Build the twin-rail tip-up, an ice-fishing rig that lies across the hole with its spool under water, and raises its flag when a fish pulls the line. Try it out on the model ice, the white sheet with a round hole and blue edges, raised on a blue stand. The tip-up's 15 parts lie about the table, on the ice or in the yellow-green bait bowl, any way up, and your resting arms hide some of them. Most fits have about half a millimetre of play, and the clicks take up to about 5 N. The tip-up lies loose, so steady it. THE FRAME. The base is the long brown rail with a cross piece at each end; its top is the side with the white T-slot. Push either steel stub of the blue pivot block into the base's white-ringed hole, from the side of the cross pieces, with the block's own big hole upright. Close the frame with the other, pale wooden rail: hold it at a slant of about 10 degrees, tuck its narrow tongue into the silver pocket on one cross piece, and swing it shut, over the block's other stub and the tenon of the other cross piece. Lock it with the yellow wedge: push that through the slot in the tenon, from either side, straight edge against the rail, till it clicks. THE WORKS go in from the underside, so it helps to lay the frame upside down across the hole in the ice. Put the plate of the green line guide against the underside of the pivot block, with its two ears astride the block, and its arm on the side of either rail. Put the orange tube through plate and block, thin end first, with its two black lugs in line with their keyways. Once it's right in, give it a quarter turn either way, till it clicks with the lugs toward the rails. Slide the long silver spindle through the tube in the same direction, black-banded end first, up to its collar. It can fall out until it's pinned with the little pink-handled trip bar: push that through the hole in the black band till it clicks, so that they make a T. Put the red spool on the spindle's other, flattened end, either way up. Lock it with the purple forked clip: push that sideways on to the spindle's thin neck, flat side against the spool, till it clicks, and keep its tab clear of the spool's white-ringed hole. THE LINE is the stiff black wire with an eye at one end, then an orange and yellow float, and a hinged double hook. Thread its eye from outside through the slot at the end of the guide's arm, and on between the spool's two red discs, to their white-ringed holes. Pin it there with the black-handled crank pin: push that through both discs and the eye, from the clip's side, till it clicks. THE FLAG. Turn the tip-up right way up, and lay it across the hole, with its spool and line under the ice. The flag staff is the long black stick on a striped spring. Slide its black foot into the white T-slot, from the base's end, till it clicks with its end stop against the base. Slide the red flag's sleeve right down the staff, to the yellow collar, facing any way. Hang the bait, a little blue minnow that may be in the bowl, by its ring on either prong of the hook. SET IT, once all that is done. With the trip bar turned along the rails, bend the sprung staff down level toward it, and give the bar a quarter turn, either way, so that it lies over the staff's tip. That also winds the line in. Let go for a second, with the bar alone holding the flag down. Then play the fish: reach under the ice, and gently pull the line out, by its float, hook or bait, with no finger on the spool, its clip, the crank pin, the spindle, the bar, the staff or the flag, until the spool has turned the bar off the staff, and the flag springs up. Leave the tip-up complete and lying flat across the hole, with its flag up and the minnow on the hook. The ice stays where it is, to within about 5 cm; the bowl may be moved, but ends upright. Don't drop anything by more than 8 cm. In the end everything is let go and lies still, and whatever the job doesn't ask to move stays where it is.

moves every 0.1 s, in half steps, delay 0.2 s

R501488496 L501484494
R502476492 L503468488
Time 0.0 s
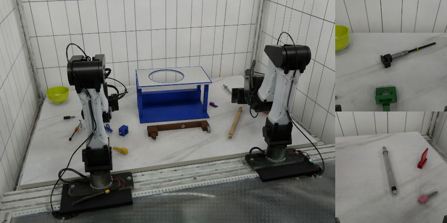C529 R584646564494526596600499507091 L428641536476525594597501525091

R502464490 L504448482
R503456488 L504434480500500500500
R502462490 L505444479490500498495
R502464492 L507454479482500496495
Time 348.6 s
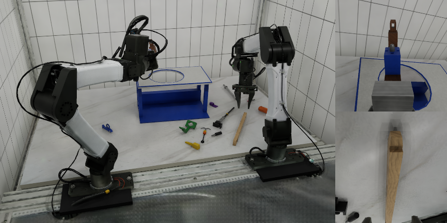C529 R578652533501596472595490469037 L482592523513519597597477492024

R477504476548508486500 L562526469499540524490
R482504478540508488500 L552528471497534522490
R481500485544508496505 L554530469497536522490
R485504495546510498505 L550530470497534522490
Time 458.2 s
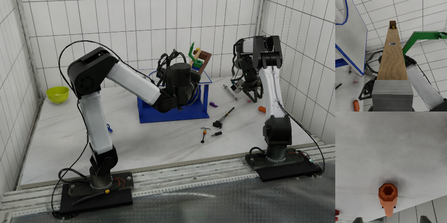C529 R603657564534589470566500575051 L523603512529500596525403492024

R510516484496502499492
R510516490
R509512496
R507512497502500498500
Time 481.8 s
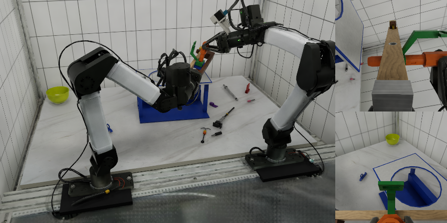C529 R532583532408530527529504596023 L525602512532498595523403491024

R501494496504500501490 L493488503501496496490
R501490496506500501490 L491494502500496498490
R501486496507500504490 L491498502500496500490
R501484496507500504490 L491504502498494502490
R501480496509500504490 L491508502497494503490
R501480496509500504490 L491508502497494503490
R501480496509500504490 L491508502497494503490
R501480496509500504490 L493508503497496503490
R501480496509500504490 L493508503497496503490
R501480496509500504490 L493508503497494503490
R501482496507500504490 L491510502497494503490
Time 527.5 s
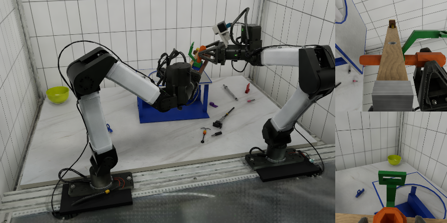C529 R529589532403508525524496597042 L524603512529500596524403492024

hold
hold
hold
hold
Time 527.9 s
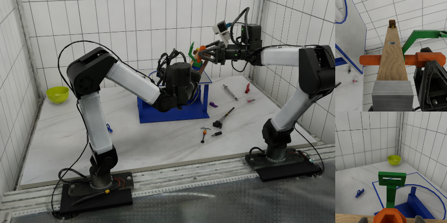C529 R529589532403507525524496597042 L524603512529500596524403492024

hold
hold
hold
hold
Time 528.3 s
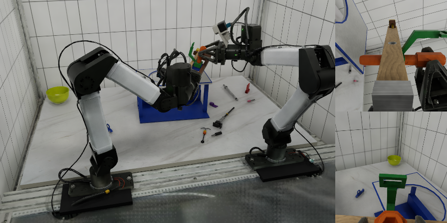C529 R529589532403507525524496597042 L524603512529500596525403493024

R500498500495502493500
R502496498491504486500
R502498498488506481500
R503512497485508476500
R503526495479508473500
R505530497478508470500
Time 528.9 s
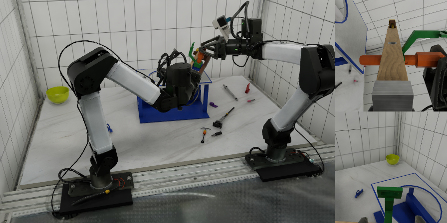C529 R530584532405512527527496596042 L524603512529500596525403493024

R505532497483506476500
R502538498486504482500
R500544500487500487500
R498538502490500490500
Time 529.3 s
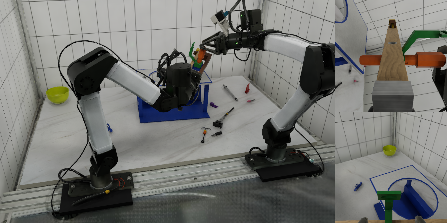C529 R530582532407521530530498595042 L524603512529500596525403493024

R496530501494498492500
R496526501495498495500
R496522501495498495500
R496522501495498495500
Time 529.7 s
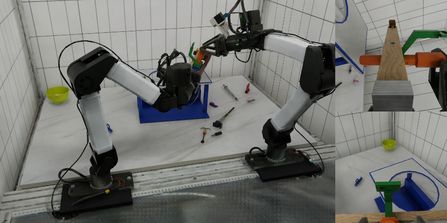C529 R531585532408525530532500595042 L524603512529500596525403493024

R496522501495498495500
R494522501497496495500
R494522501497496495500
R496518499
R497516497
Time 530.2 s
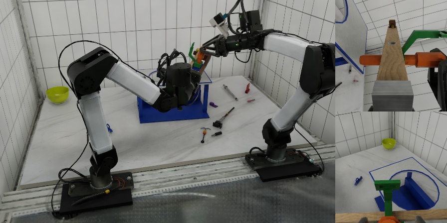C529 R531585532408526530532501595042 L524603512529500596525403493024

R497514497
R497512497
R497512497
R497512497
R497512497
R497512497
R497512497
R496512499
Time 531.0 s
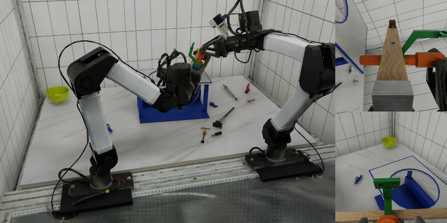C529 R531586532408526530531501595042 L524603512529500596525403493024

R496510499
R496512499
R497510497
R497510497
R497510497
R497510497
R497510497
R497510497
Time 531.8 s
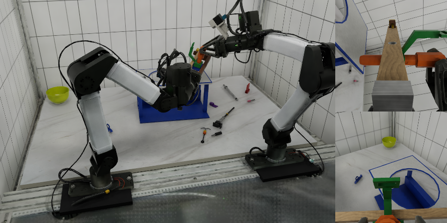C529 R531586532408527530531501595042 L524603512529500596525403493024

R497510497
R498508498
R498508498
R498506498
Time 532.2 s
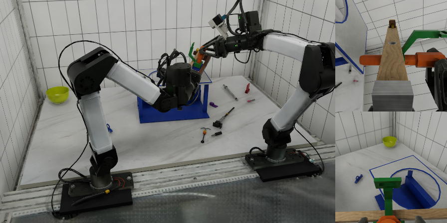C529 R530587532408527529531501595042 L524603512529500596525403493024

R498506500
R500506500
R500506500498500500460
R500506498498500500460
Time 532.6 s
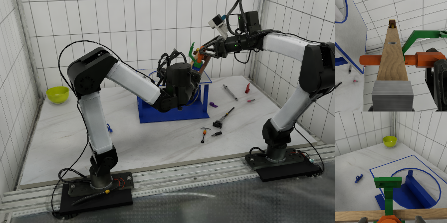C529 R530587532408527529531501595042 L524603512529500596525403493024

R500506498498500500478
R500504498498500500478
R500504498498500500478
R500504500
R500504500
R500504498
R500504500
R500504500
R500504500
R500504500
R500504500
R500504500
R500504500
R500504500
R500504500
R500504500
R500504500
R500504500
R500504500
R500504500
R500504500
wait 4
R500504500
hold
hold
hold
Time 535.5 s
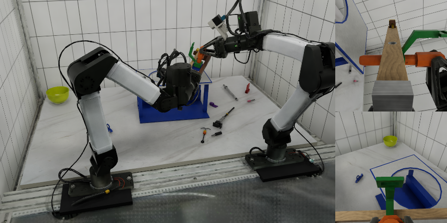C529 R530587532408527529530501595023 L524603512529500596525403493024

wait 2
R500506500
R498510500502500500490
R498512502
R498508502505500503490
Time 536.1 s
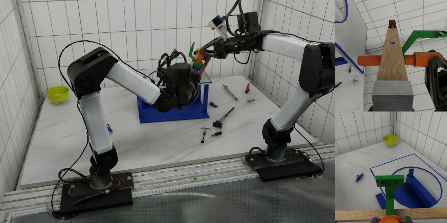C529 R530589532408528529530502595023 L524603512530500596525403492024

R496508501505500503490
R498506502507500504490
R498502502507500504490
R498502502505500503490 L498496500
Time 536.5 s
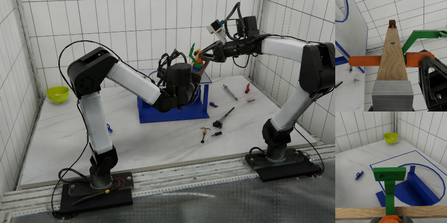C529 R529592532408528528530502595023 L524604512530501596525404493024

R498500502 L498496500
L500494500
L500494500
L500494500
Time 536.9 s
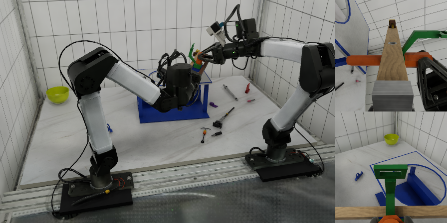C529 R529593532408526528529500596023 L524604512529501596526404493024

L500494500
L500494500
L500494500
L500494500
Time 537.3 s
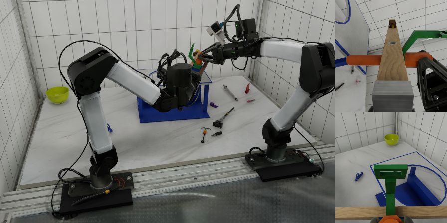C529 R529593532408526528529500596023 L524604512528501596526404493024

L500494500
L500494500
L500494498
L500494498
L500494498
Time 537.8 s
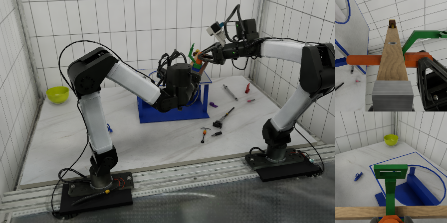C529 R529593532408526528529500596023 L524604512529501596526404493024

L500496498
L500496498
L500496500
L500496498
L500496498
L500496498
L500496498
L500496500
L500496498
L500496498
L500496498
L500496498
L500496500
R502500502498514502490 L500496500
R502500502495528503490 L500496500
R502500502491540504490
R505500507487544505490
R504504509482546506490
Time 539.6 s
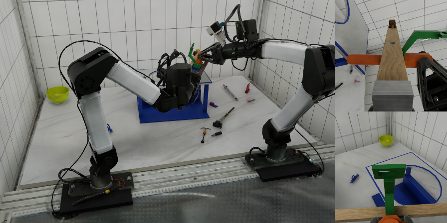C529 R529592532411525538539499592023 L524604512529500596525403493024

R504506509480546508490
R506508510480548508490
R506508510480548508490
R508508508480548508490
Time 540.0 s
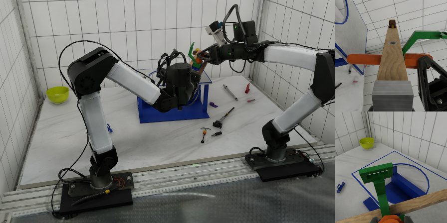C529 R529592532421526556559505581023 L523603512528500596524403493024

R508510508480550508490 L502502498
R511508507480550508490 L503502497
R511506507478550507490
R510508508478548507490
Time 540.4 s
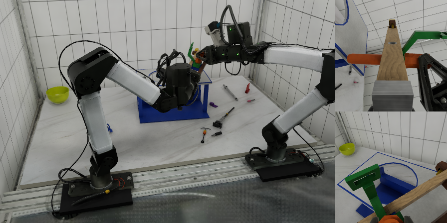C529 R529592533436527571576511564023 L523603512528500596524403493024

R511508507478548507490
R511508507480548506490
R511508507480550506490
R511508505482550506490
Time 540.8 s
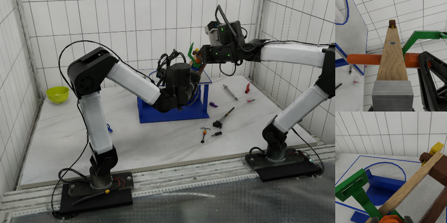C529 R529592533453532582588517544023 L523603512528500596524403493024

R512508503482550506490
R512508503484548507490
R512508501484548507490
R512508501484548507490
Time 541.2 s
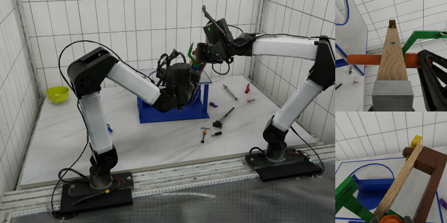C529 R529592534473537589596521521023 L523604512528500596524403493024

R513508499484548509490
R513508499484548509490
R515508497484550509490
R515508495486550509490
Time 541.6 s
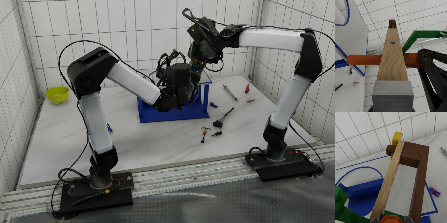C529 R530593534493543590597523497023 L523604512528500596525403493024

R515510495486550507490
R518510494490536506490 L504500499
R516508493495524505490 L504500499
R516506493497512503490 L504498499
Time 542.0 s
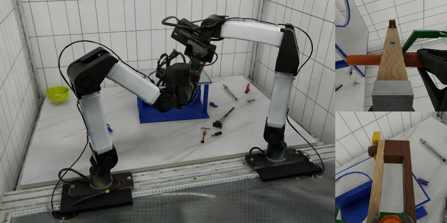C529 R530593534512549586593524474023 L523604513527500596525403493024

R507502495498506502490 L500496500
L496494501
L495494503
L493494503
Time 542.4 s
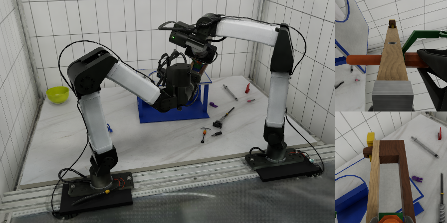C529 R532594533515550585592525469023 L524604512530501595526404493024

L493494503
L493494503
L493496503
L493496503
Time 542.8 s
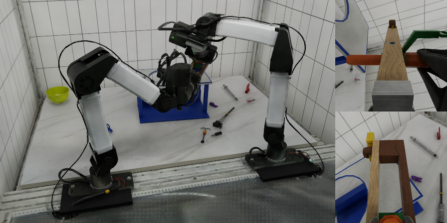C529 R532593533516550585591525468023 L524604512530501595526404493024

L493496503
L493496503
L493496503
L493496503
L495496503
L495496503
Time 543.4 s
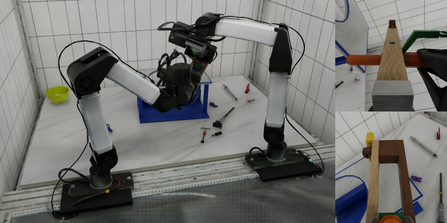C529 R532593533516550585591525468023 L524604512530501595526404493024

L495496503
L495496503
L495496503
L495496503
L497496503
L498496502
L498496502
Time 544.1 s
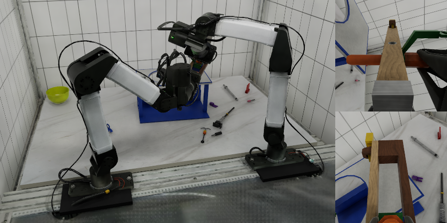C529 R532593533515550585591526468023 L524604512529501596526404493024

L498496502
R502502500500500498518 L500496502
R502502500500500498518 L500496502
R502502500500500498516 L500496502
L500504502
R506496501 L500512502497500505490
R506496501 L500514502496500507490
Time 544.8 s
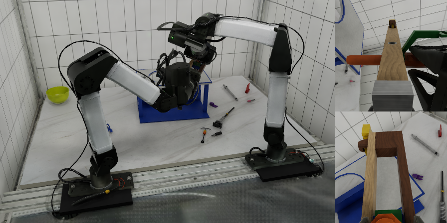C529 R531594533515552584591526468039 L524602512529498596522403491024

R506496501 L500512502496500507490
R506496501 L499512504496498507490
R508484500 L499514504496498507490
R513470499 L499514504496498507490
R515458499 L500514502496500507490
R516452500 L500514502496500507490
R519454498 L500514502496500507490
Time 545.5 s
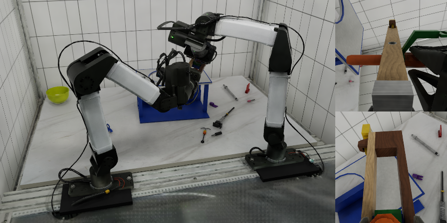C529 R531593533514552584591526469039 L524602512529498596522403491024

R521456497 L499514504496498507490
R519468498499502494500 L499514504496498507490
R516480500499502494500 L499514504496498507490
R515492499499502494500 L500514502496500507490
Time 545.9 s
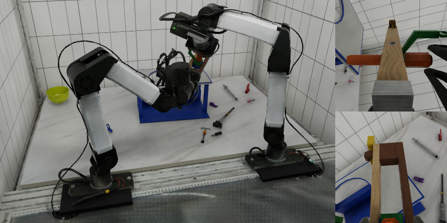C529 R532586533513551585591528469039 L524602512529498596522403491024

R512496501 L500514502496500507490
R510496502 L500512502497500505490
R508496502 L500510502
R508496502 L500508502
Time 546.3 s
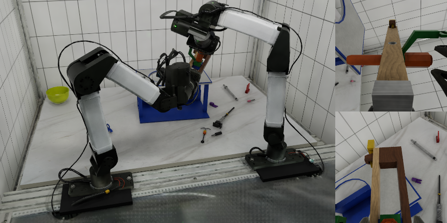C529 R533585532514551585591526469039 L524602512529499596523403492024

R508496502 L500508500
R508494502 L500508500
R508494502 L500508502
R508494502 L500508502
R508496502 L500508500
R508494502 L500508500
R505494503 L500508502
R505494503 L500508502
R505494503 L500508502
R505494503 L500508500
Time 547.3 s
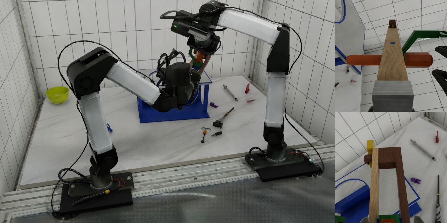C529 R533585532515552584591525468039 L524602512529499596523403492024

R505494503 L500508500
R505494503 L502506500
R505494503 L500506502
R505494503 L500506502
R505496503 L500504500
R503496503 L502504500
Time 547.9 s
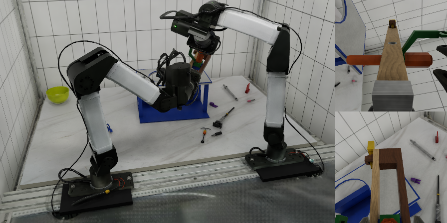C529 R533585532515552584591526468039 L524603512530499596524403492024

R504498501 L502504500
R504498501 L500504502
R512484501 L500504500
R522468501500500498500 L500504500
R543472501495496495500 L502504500
R561484503490492490500 L500504502
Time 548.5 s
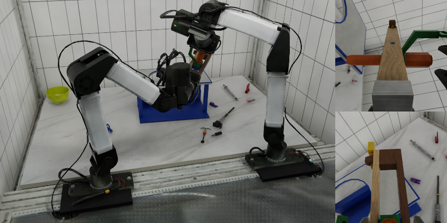C529 R534583532514552584591526469039 L524603512530499596524403492024

R580512510483488484500 L500504502
R586526511478484487500 L500504500
R556522506481484494500 L502504500
R535532516482478498500 L500504500
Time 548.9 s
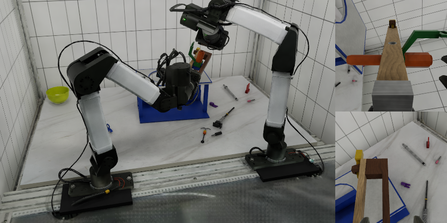C529 R546583534518555581593517468039 L524603512530499596524403492024

R525546526480474500500 L500504502
R515546524482476500500 L500504500
R511538533487474505500 L502504500
R505538540490470506500 L500504500
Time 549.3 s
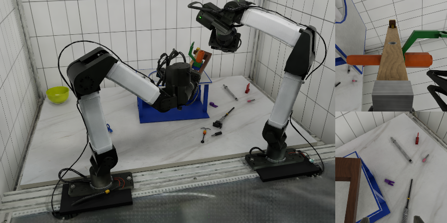C529 R557590538518564575595509470039 L524603512530499596524403492024

R505540540490470506500 L500504502
R503536550492470506500 L500504502
R495534558496466507500 L500504500
R498542565497466505500 L502504500
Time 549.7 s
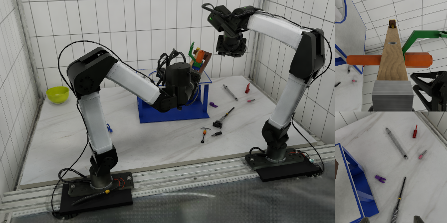C529 R561597544513570571597506477039 L524603512530499596524403492024

R489524547501470506500 L502504500
R485518550503470507500 L500504500
R489524559501470506500 L500504500
R498542571497472503500 L500504502
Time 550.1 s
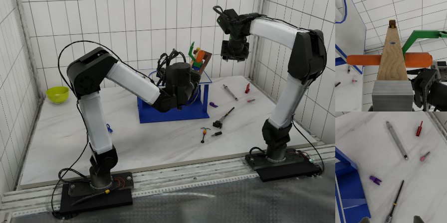C529 R565604551507573568599504485039 L524603512530499596524403492024

R495536558499476504500 L500504502
R489536557499474504500 L500504500
R492534562501472504500 L502504500
R498540573502472502500 L502504500
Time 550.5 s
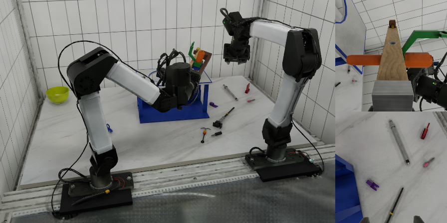C529 R568611559504577564600503491039 L524603512530499596524403492024

R499532559502476502500
R495534558502476502500 L500504500
R495534560501474504500 L500504502
R502542574501474504500 L500504502
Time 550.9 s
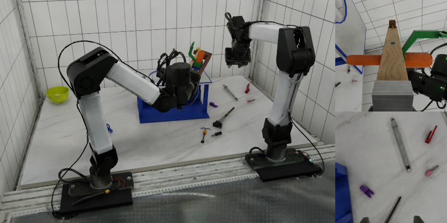C529 R571618568501579561600501498039 L524603512530499596524403492024

R499528561503478505500
R494518564507478506500
R492512570509478506500
R498520584509476506500
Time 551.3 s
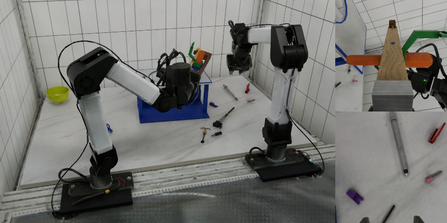C529 R575629574499584554600499504039 L524603512530500596524403492024

R497518567509480504500
R498522563507482504500
R495520569509480506500
R498528584509480506500
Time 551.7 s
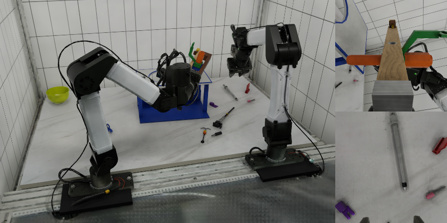C529 R578636583496585552600498510039 L524603512530500596525403493024

R497522567509484506500
R496526563507486506500
R491524568507484506500
R492528582509484506500
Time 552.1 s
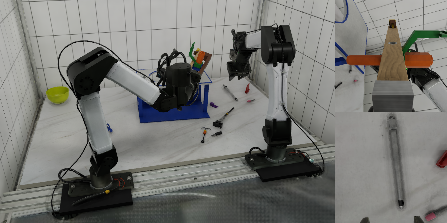C529 R579643590495587550599498514039 L524603512530500596525403493024

R494522562509488506500
R495522550507490506500
R489516547507490506500
R488512553509490506500
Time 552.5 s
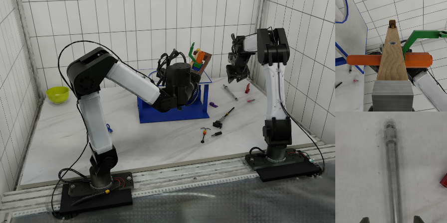C529 R580651599494588548598498517039 L524603512530500596525403493024

R491518547507490506500
R493510533506492508500
R493504531508492508500
R491502529508492508500
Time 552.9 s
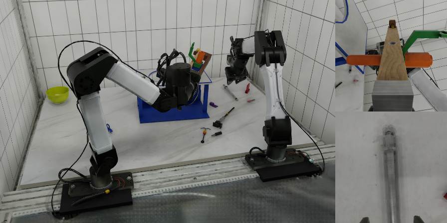C529 R580655604493588547598497519039 L524603512530500596525403493024

R491502531509492506500
R489504530509492506500
R489506530509492506500
R491504531508492508500
